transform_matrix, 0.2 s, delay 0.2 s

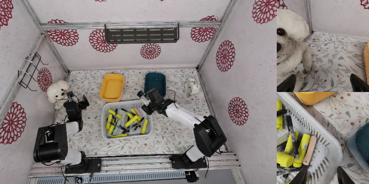R 331 -68 120, 46 39 -80, 74 -67 10, 49. L 395 383 130, 91 27 -30, 29 -96 1, 92. Camera -113 1 951, 55 -3 -83, -4 -100 1
right matrix: 0.495 0.738 0.460 0.331 0.636 -0.668 0.386 -0.068 0.592 0.102 -0.799 0.120; gripper: 0.049
left matrix: 0.286 0.291 0.913 0.395 0.101 -0.957 0.274 0.383 0.953 0.014 -0.303 0.130; gripper: 0.092

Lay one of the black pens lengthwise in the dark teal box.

right matrix: 0.431 0.888 0.159 0.325 0.835 -0.459 0.303 0.024 0.342 0.003 -0.940 0.111; gripper: 0.033
